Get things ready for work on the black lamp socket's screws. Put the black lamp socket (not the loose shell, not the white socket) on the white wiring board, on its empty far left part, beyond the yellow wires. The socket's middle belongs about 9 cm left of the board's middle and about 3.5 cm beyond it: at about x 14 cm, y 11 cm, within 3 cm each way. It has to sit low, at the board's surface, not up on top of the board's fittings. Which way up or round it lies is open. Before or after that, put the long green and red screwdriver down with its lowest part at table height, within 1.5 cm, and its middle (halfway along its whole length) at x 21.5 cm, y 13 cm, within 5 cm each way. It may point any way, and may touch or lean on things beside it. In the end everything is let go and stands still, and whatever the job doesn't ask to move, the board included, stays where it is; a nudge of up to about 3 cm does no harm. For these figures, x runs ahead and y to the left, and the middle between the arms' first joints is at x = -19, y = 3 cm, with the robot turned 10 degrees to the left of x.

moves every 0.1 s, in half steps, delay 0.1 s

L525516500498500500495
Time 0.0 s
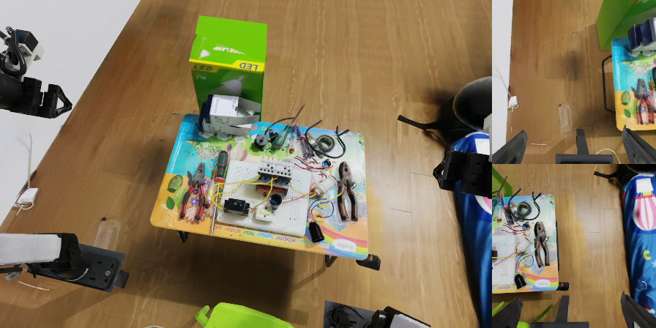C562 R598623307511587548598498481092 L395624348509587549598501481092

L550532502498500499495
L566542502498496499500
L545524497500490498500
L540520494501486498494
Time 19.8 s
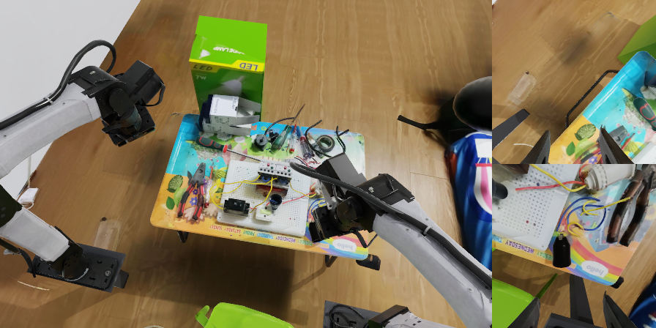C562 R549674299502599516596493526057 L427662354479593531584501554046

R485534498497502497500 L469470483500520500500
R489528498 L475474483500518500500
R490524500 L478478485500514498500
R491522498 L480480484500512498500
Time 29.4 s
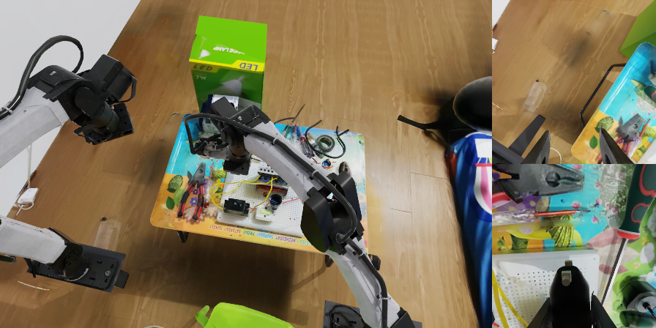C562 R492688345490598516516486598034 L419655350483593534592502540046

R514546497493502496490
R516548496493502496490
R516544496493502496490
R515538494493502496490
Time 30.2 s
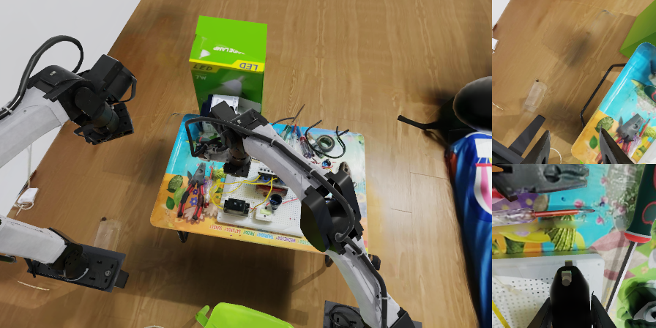C562 R492692345491598515515487598034 L419655350483593534592502540046

R510518498
R506512501
R507506502
R506500501
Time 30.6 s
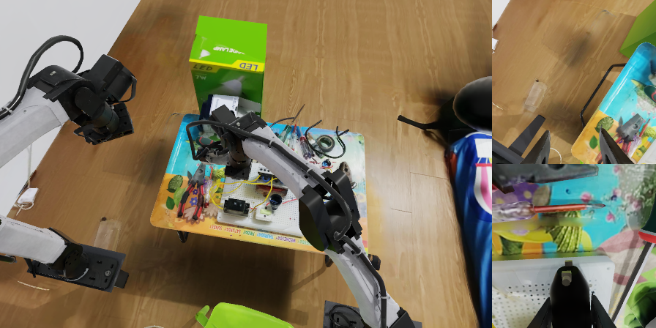C562 R493695344492599513515489598034 L419655350483593534592502540046

R504498501
hold
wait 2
R500498502502500500521
R500498502502500500521
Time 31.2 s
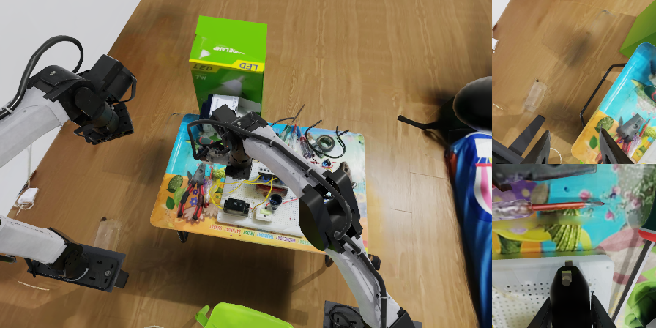C562 R494695344492599512516489598036 L419655350483593534592502540046

R500498502502500500517
hold
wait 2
R498462499
R495426497
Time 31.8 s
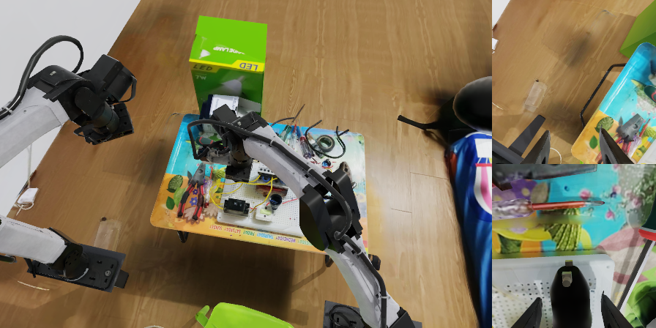C562 R494694343493599511516490598053 L419655350483593534592502540046

R486388495510500508500
R480374493520500516500
R488362476520500516500
R489332466523502517500
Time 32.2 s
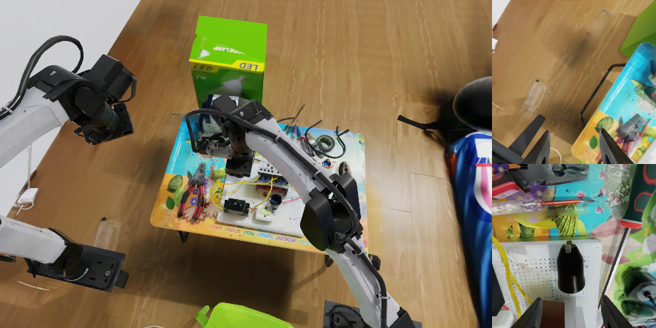C562 R495680343491599514516487598053 L419655350483593534592502540046

R487368470518502514500
R483418481513502511500
R486460493508502508500
R490474494505502505500
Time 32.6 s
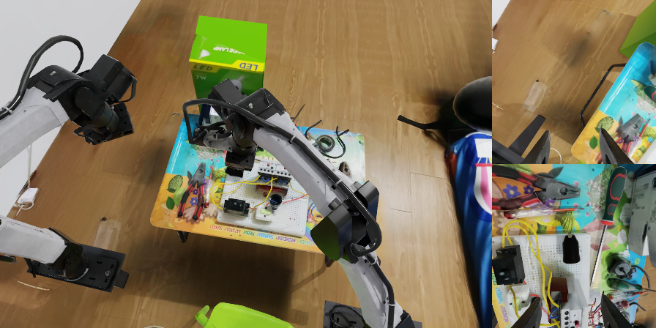C562 R494667340487597520516482597053 L419655350483593534592502540046

R490474492505502505500
R490474492505502505500
R490474494505502505500
R493478496503500505500
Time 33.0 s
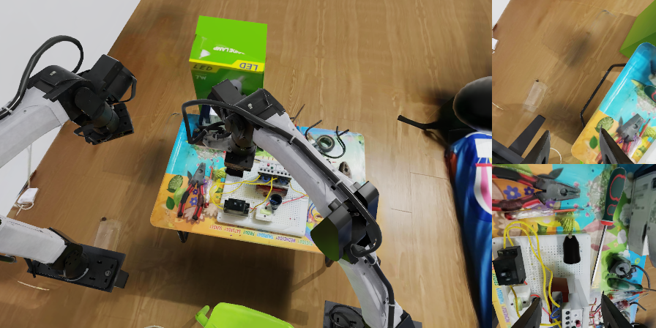C562 R494666340487597520517482597053 L419655350483593534592502540046

R498484499
R498492500
hold
hold
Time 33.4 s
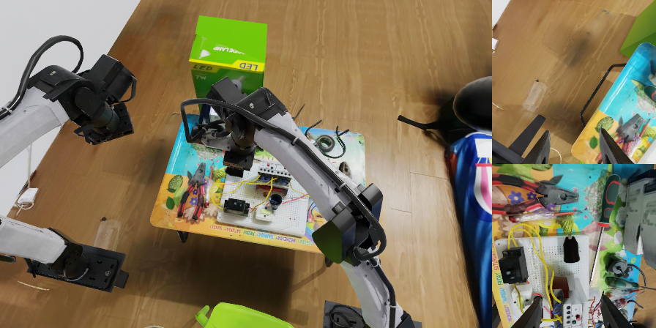C562 R493663339485596522517481597053 L419655350483593534592502540046

hold
hold
hold
hold
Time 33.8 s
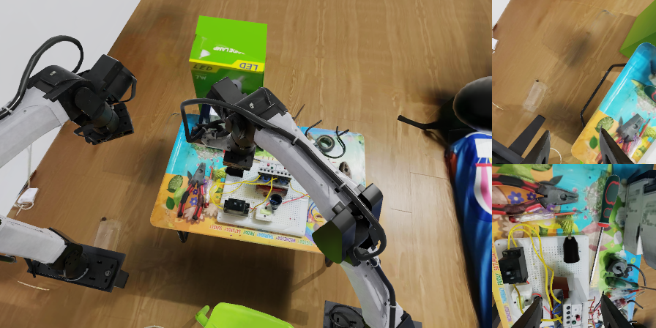C562 R493663339485596522517481597053 L419655350483593534592502540046

hold
hold
hold
hold
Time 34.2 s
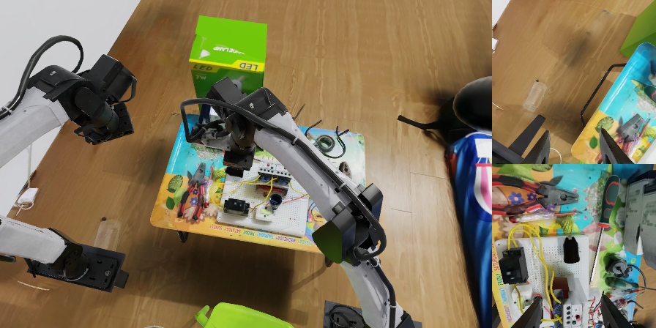C562 R493663339485596522517481597053 L419655350483593534592502540046

hold
hold
hold
hold
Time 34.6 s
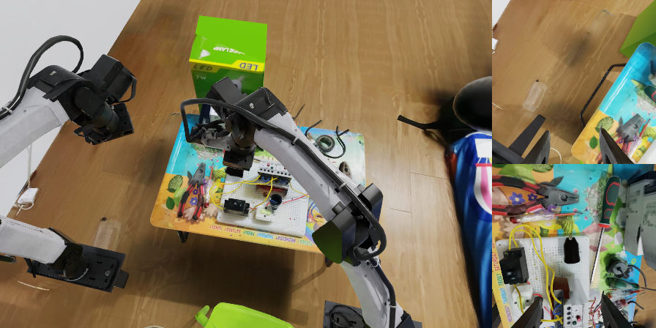C562 R493663339484596522517481597053 L419655350483593534592502540046

done
